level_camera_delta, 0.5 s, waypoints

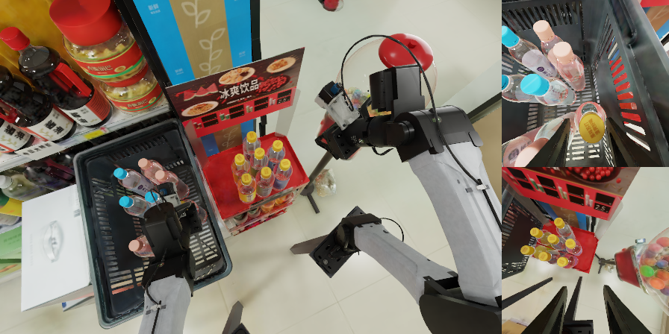R 180 491 273, -36 84 41, 76 1 65, 50. L -195 642 129, -20 73 66, 96 0 29, 51. Camera 830, 0 93 36, 100 0 0

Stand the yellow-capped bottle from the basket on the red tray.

R498488497503498502501 L501498503501500500499
